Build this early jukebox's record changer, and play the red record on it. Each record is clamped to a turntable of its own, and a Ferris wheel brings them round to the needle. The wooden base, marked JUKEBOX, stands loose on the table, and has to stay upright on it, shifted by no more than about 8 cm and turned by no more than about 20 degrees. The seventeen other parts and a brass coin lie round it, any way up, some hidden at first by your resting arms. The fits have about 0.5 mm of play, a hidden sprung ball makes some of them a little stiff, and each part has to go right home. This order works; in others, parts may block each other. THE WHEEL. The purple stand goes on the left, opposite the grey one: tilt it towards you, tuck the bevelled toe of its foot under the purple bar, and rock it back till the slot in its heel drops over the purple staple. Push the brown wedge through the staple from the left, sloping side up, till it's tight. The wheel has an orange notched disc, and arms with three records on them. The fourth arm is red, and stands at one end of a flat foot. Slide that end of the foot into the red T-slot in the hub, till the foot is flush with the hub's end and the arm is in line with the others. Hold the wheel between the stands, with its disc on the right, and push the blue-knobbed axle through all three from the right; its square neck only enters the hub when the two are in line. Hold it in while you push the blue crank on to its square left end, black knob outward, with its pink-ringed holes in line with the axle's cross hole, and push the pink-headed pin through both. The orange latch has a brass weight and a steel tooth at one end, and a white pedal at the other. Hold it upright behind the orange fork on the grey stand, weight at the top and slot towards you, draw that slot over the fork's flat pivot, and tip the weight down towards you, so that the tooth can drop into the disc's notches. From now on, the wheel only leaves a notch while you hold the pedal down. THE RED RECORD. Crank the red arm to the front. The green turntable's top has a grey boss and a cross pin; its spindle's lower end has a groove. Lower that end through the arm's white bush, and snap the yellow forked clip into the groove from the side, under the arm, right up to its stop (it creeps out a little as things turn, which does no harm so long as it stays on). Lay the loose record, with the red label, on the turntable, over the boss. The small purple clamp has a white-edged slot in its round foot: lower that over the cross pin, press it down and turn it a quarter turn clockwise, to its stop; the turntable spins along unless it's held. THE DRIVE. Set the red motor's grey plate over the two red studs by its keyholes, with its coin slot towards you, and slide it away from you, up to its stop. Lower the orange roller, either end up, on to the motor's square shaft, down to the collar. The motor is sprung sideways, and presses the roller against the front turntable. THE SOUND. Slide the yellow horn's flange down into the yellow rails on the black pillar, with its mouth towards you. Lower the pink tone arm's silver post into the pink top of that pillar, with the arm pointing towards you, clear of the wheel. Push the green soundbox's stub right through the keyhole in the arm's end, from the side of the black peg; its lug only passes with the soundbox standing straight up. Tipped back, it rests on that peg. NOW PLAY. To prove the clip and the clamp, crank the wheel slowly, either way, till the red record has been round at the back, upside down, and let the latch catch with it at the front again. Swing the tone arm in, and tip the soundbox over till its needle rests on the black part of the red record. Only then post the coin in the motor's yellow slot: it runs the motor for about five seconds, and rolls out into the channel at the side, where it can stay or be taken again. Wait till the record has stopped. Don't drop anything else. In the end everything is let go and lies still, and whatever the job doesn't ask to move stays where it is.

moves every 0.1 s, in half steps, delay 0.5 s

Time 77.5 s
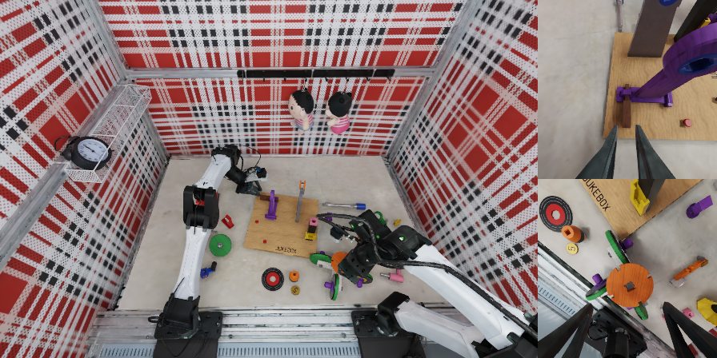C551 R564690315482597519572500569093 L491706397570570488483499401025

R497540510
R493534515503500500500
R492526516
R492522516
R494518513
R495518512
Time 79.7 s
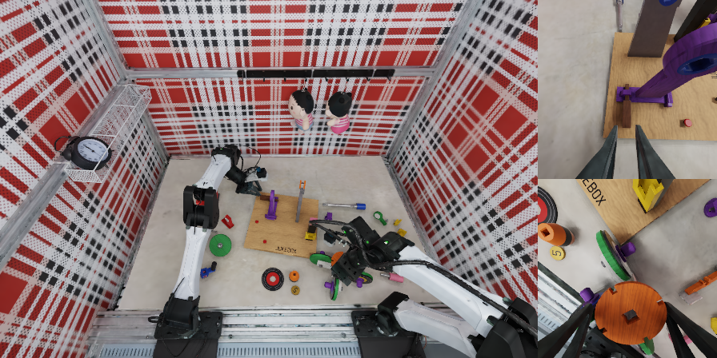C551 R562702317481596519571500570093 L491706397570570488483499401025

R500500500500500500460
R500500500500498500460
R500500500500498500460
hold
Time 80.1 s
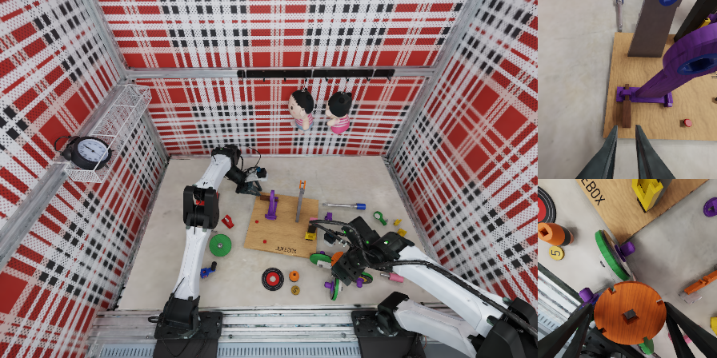C551 R562702317482596519571499570086 L491706397570570488483499401025

hold
hold
hold
R498482499 L499482486499498494531
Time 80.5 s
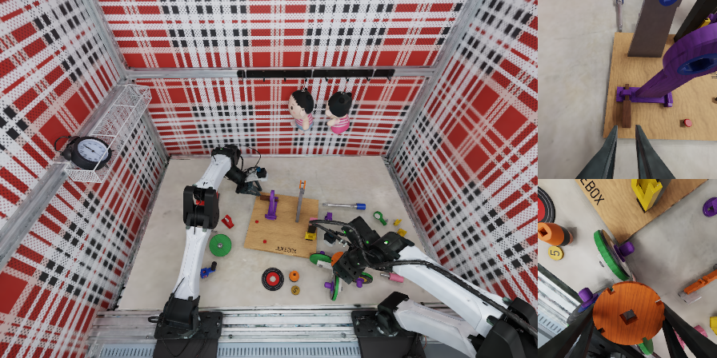C551 R563702317482596519571499570080 L491706397570570488483499401025

R498466499 L497464469498496490531
R494440501496500507490 L494430435495492481516
R488416505497502516490 L492386421499488470500
R475416511497504526490 L492372428501484467500
R466430506496502533490 L495380444504484467500
R463446498492500535490 L496406448500486469500
R467458496494498529490 L499446460495490478500
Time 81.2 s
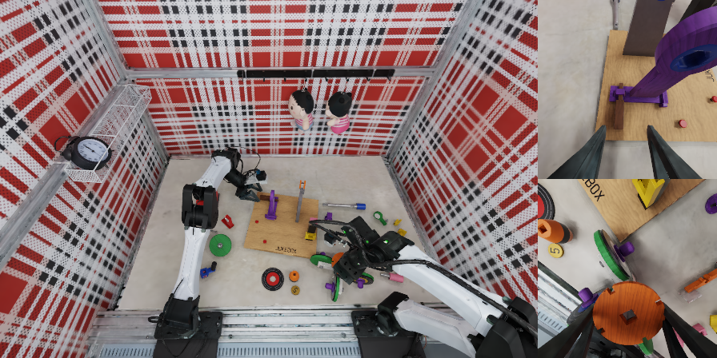C551 R563700316484597516571500570080 L491707391571569484483494402055

R457446501492500538490 L502448460494484479500
R448434506492500548490 L503438456495476481500
R441424511491502558490 L509430461497464482500
R436418509490500562490 L515422481502456481500
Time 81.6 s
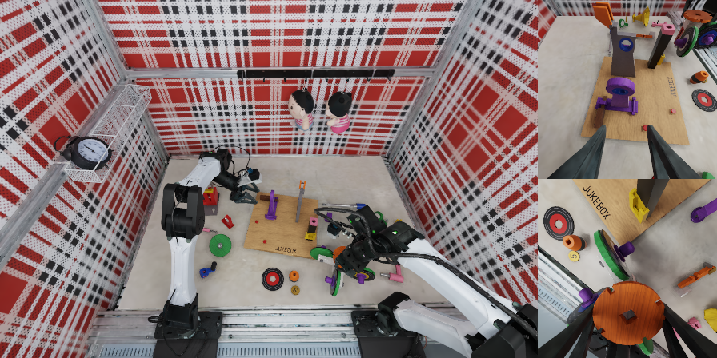C551 R562692318475596515573509568080 L489689379581558490489497401055

R432416504491500565490 L523424498505452478500
R431412502489500566490 L523432503500450474500
R429410501490500569490 L524432499500452469500
R428406505488500571490 L519424495501452464500
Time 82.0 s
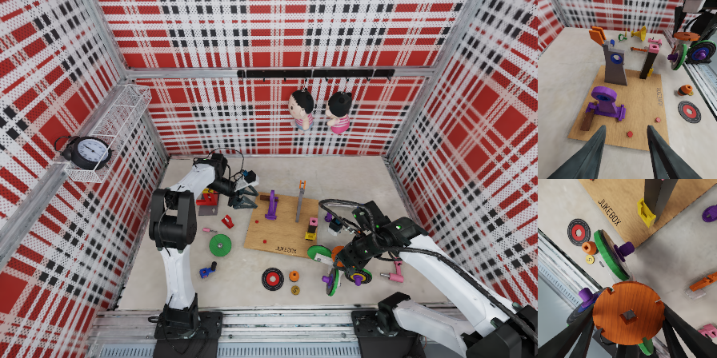C551 R559688318463592509573523564080 L489684370585552495499492400055

R428402508490502572490 L513416487500456459500
R430396510490502572490 L508408481501458454500
R430392510491502573490 L503406471502464450500
R431390508490502575490 L499406460503470446500
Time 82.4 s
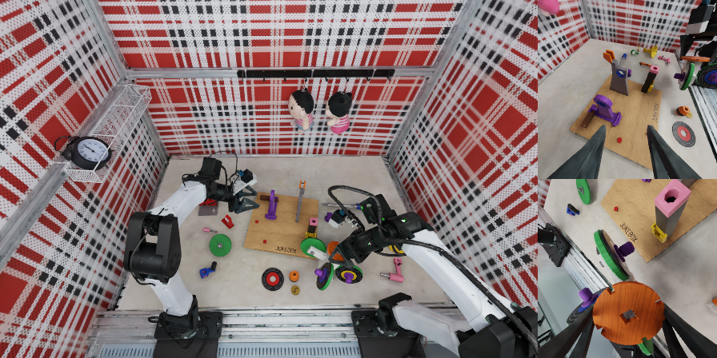C551 R553682319443582504568544559080 L491675366588544515521490403055

R435394506489502574490 L495408452502476444500
R440398500490500572490 L493408445502482444500
R453410495493496559490 L492420460506486455500
R455404494496494559490 L488426454506490455500
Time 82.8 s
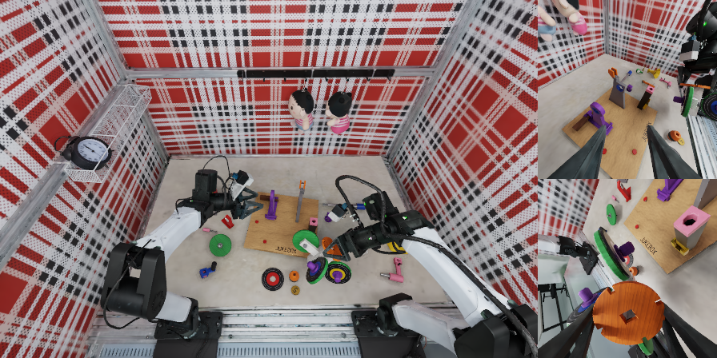C551 R546676319427568502558562553080 L493667360591531529535482408055

R453400495497494560490 L486432445504492454500
R458410491500492554490 L486446447502494460500
R458400491501492558490 L483442439505498460500
R457388496502492561490 L481440435504500457500
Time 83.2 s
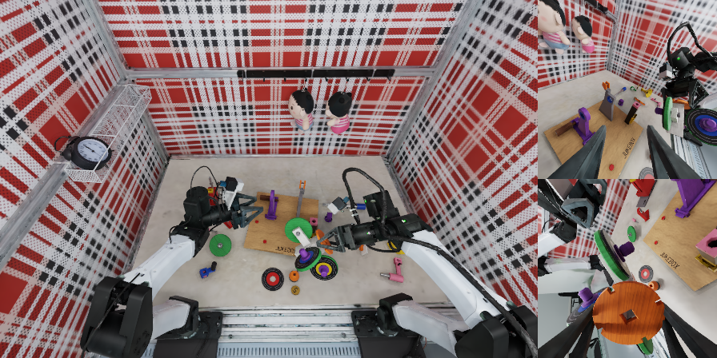C551 R540669322413548503545578543080 L492659351592510537539470413055

R454382493503494565490 L482450431502500460500
R455370492505494566490 L488452433501500462500
R456360490508496572490 L499456445497494466500
R459358490506498575490 L508468455490488471500
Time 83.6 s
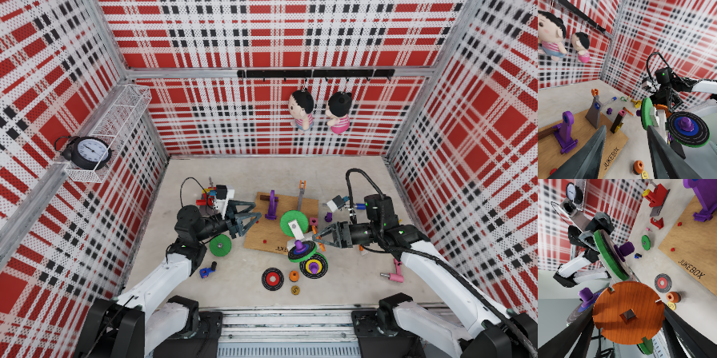C551 R534665323405532505531588535080 L491653342592494538534462414055

R474376491509500562490 L515480466483484476500
R488388490515502551490 L513494477475478480500
R500398487521504541490 L505510504476476488500
R507410488525504529490 L501516511475474490500
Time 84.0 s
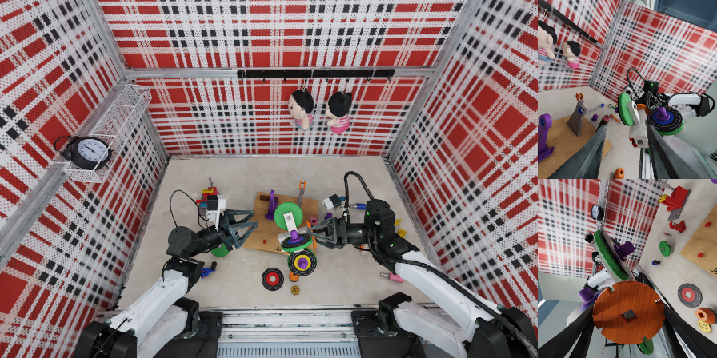C551 R528659324401511505512596525080 L491647331591480535524456413055

R507428488523504522490 L503520515475472492500
R506440489522504518490 L503514503479476491500
R508444491520504517490 L496510507487478494500
R508448491521504515490 L490508515489476494500
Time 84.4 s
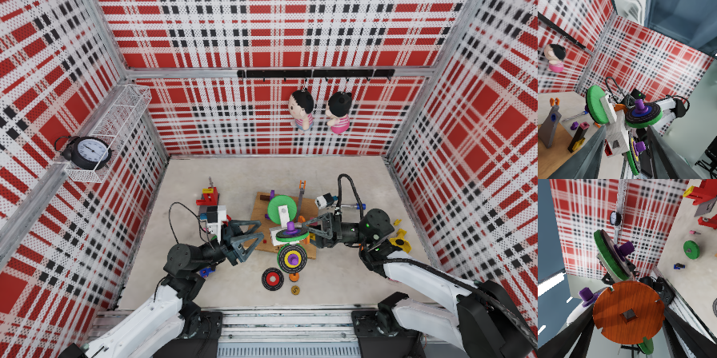C551 R523653324400493504494598518080 L496641319589470533516452414055

R506456492518502512490 L491506514491478495500
R504470495514502509490 L496506505493482496500
R501482498509502505490 L496500502495484493500
R500490500 L493496502496482492500
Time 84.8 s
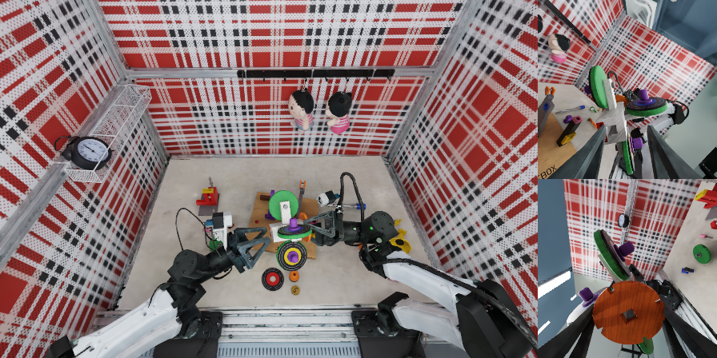C551 R523649324401488504489597520080 L499642316587472539517442420055

R500494503 L493494502496484492500
R500496503 L491496505498484493500
L487496513499484494500
L486494514501486496500
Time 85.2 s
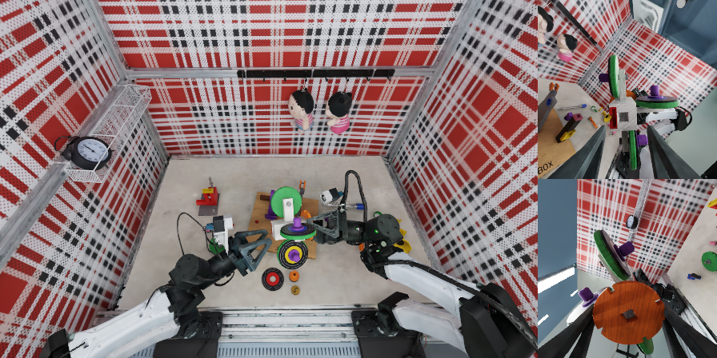C551 R523644322402483504484595527080 L500643316585473545520438425055

L485494511503488497500
L488494508504490495500
L489492507504492495500
L491492505504494495500
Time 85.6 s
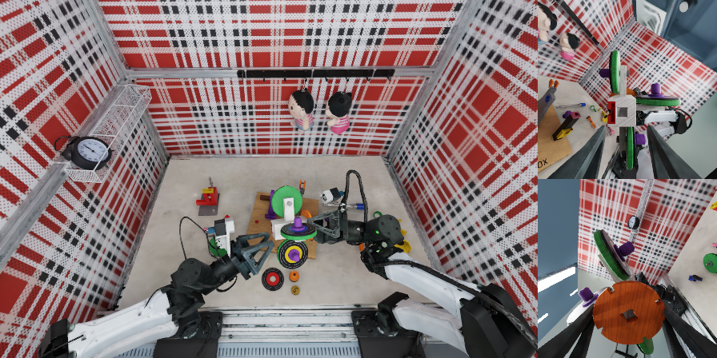C551 R524643322402482505484595528080 L501643314583473548521435427055

R499504502 L493494502504496495500
L496494499
hold
hold
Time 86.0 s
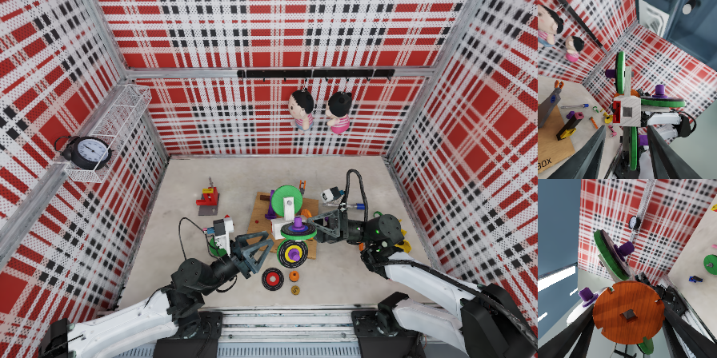C551 R524643322402481504483594529080 L500643315582474551524435428055

hold
hold
hold
L514500509
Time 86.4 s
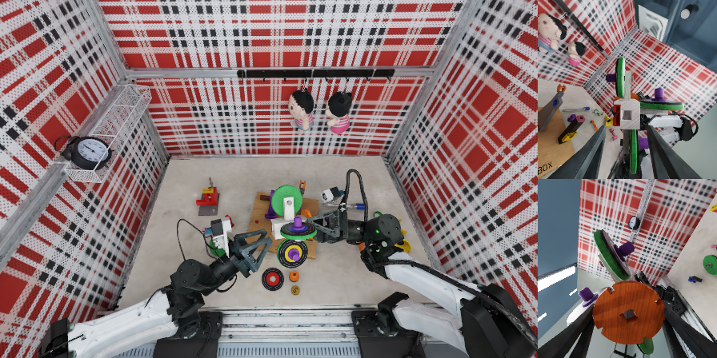C551 R523643322402482505484594529080 L499642316580472553525435428055

L523498516
L529496521
L526486519501504498500
L512468510504504493500
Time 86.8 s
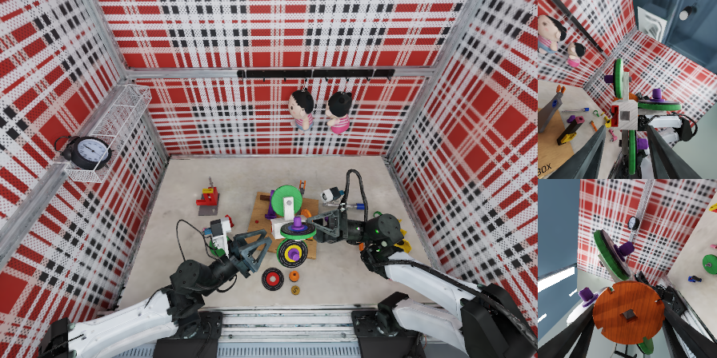C551 R523643323402482505484594529080 L499642316580471553524435428055

L508460509505502491500
L509462508503502490500
L512464510504502493500
L515468513502502494500
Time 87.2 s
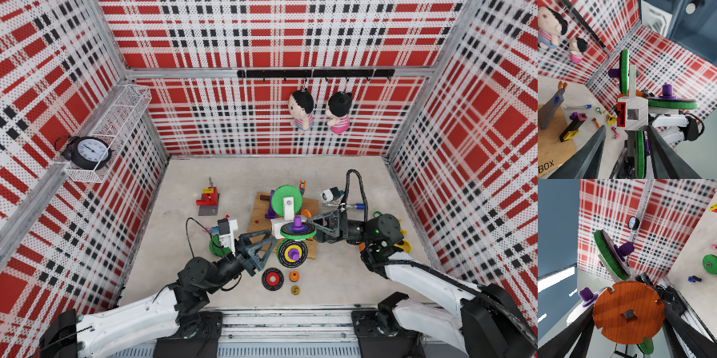C551 R523643323402482505484594529080 L503646318581475553527435429055

L514464511504502493500
L511464509502502491500
L505468507502502491500
L502470504501502493500
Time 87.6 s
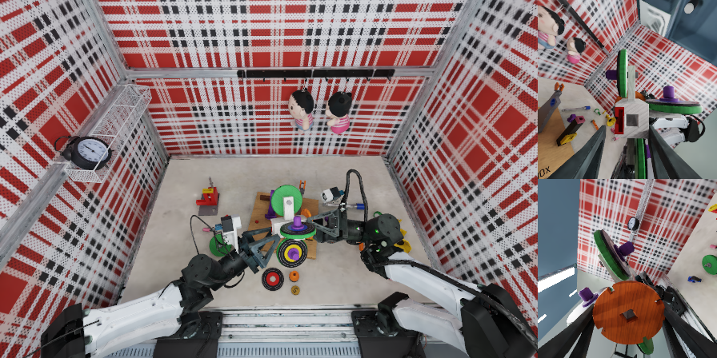C551 R523643323402482505484594529080 L505645319581474552526435428055

L500474503502502494500
L500474503502502494500
L499474504501502493500
L500478503
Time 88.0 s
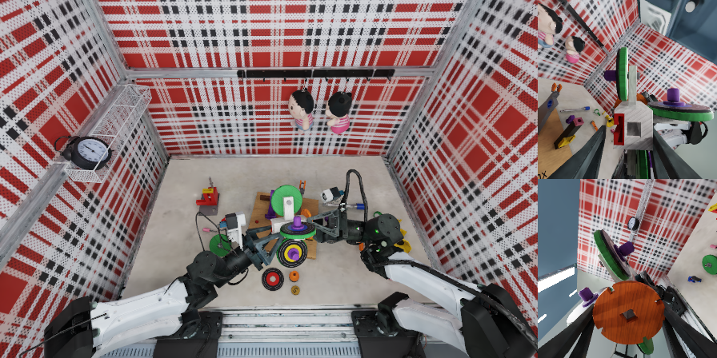C551 R523643323402482505484594529080 L507644321581475552526436428055

L502488501
hold
hold
L500500500499500502460
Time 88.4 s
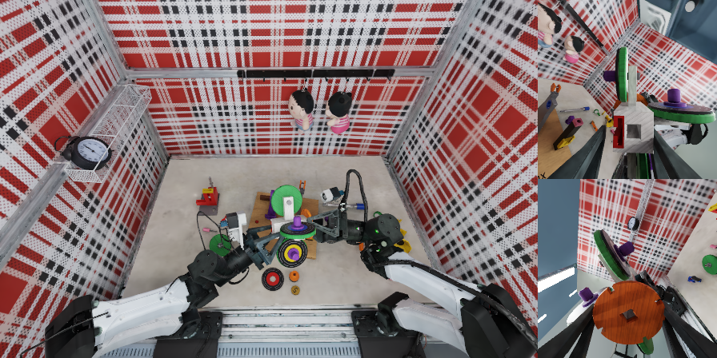C551 R523643323402482505484594529080 L507643321581474552525436428055

L500500500500500500460
L499502502500498503461
L499502502499498502461
L499502502499498502461
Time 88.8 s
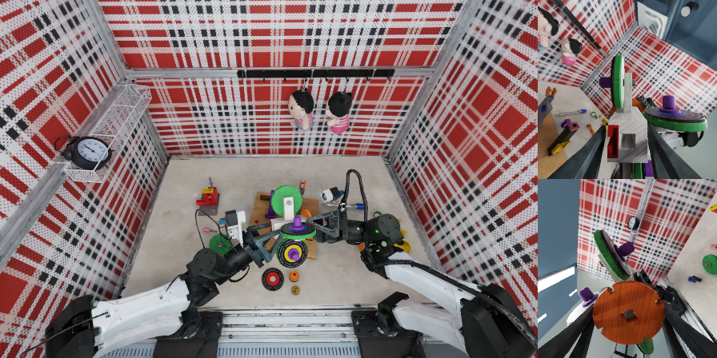C551 R523643323402482505484594529080 L508641321581472551523435427055

hold
hold
hold
hold
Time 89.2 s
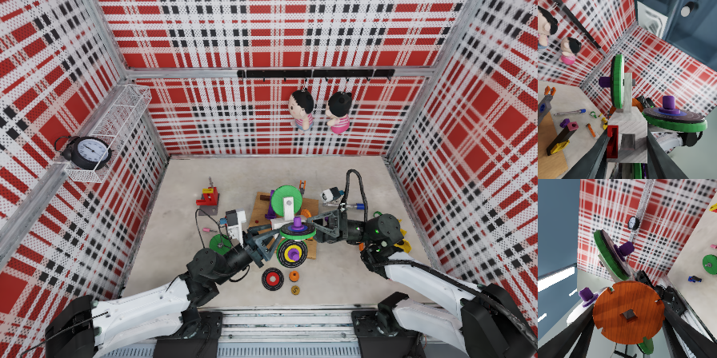C551 R523643323402482505484594529080 L508641321581472551523435427040

R502500501500500500514
R502500501500500500512
R502500501500500500511
R500506500
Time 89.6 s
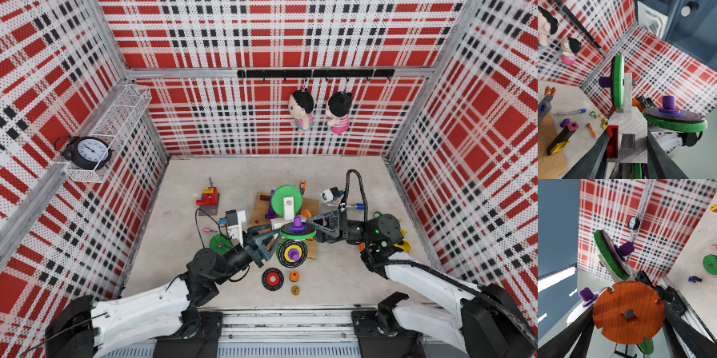C551 R523643323402482505484594529080 L508641321581472551523435427040

R500506500
R500506500
R500506500
R500506500
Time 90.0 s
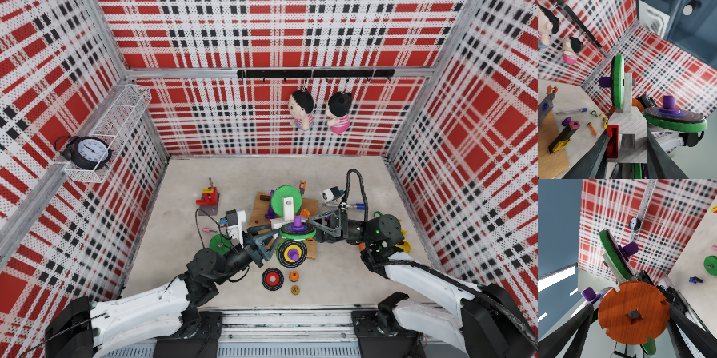C551 R523642323402481505483594530091 L508641321581473551524435428040

R500504500
R500504500
R500504500
R500504500
R500504500
R500504500
R500504500
R500504500
R500504500
R499504502
R499504502
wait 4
R517506501 L518500507496500505490
R534508502 L537502515493500512490
R555502506500504500500 L560504528485500521490
R568494509504508501500 L572504536483498527490
R560486500507506501500 L566512533480496528490
R556470502512510502500 L563526531480496530490
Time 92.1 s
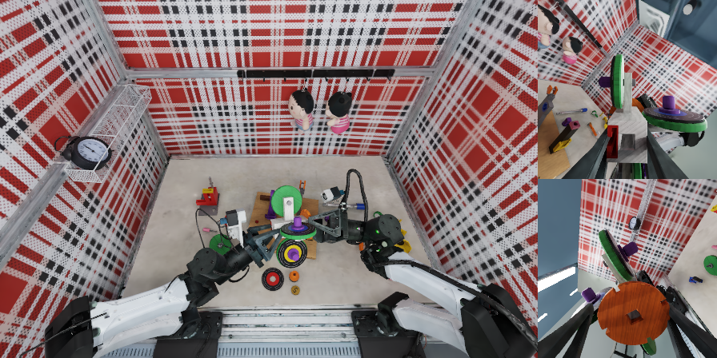C551 R524642323402481505484594529091 L508642321582473551524435428040

R554458510513514500500 L561542532478494536490
R556446517516518500500 L564554535475492539490
R553436523520520498500 L566572533473492545490
R552424528524522499500 L561590532472492550490
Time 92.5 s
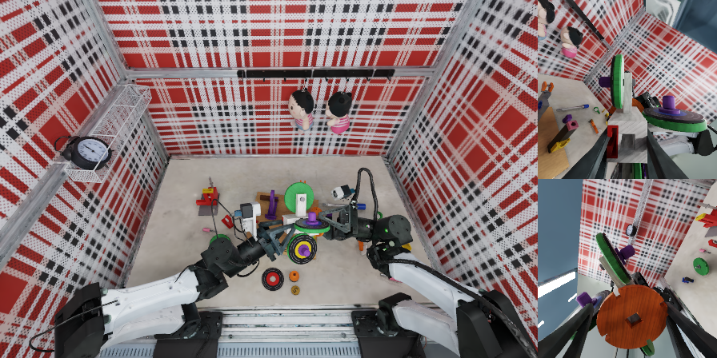C551 R532643327402482511486595528091 L517641325584483551529434431040

R554416529526524500500 L560610531469492557490
R535428514526518500500 L541620523471492554490
R535422514526518500500 L537642518470492561490
R519434502526512500500 L520644511471494557490
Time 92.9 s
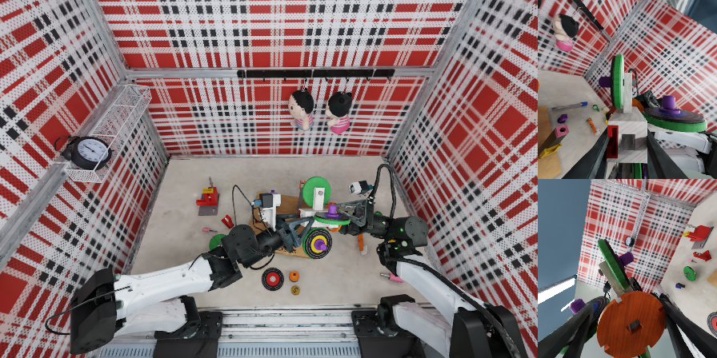C551 R542640332404483522490595529091 L528638328585491551533433433040

R513434497528510500500 L514646509473494555490
R503440490531506500500 L503652505472496552490
R502442488531506500500 L499652504472496552490
R502440488531506500500 L499652504472496552490
